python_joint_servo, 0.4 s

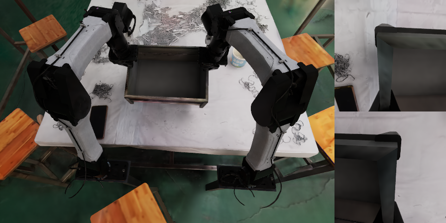R joints 22 113 109 -75 -1 22, 388 -118 184, 18 10 -98, 1 -100 -10, 11. L joints -13 109 105 -73 -1 -12, 398 193 184, 21 -3 -98, -2 -100 2, 11. Camera -83 -5 728, 45 5 -89, 6 -100 -3
right.servo_j([0.385, 1.966, 1.910, -1.309, -0.022, 0.385])
right.gripper.move(0.011)
left.servo_j([-0.222, 1.903, 1.828, -1.283, -0.014, -0.204])
left.gripper.move(0.011)

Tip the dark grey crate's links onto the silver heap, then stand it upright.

right.servo_j([0.370, 2.011, 1.672, -1.252, -0.116, 0.355])
right.gripper.move(0.000)
left.servo_j([-0.232, 1.961, 1.603, -1.257, 0.051, -0.242])
left.gripper.move(0.000)
